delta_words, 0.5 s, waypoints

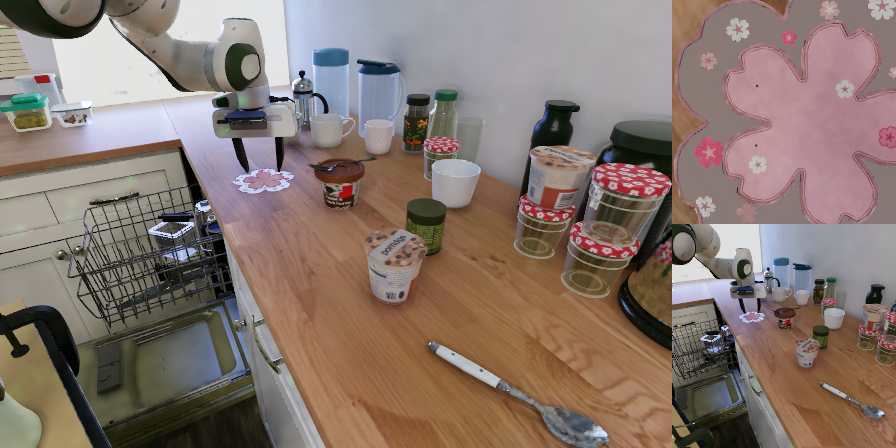R -198 368 912, 3 100 7, -100 3 7, 80. Camera 384, -1 51 86, 100 2 0

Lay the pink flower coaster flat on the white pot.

R left 11 near 78 cw 1 tipleft 1 close 1
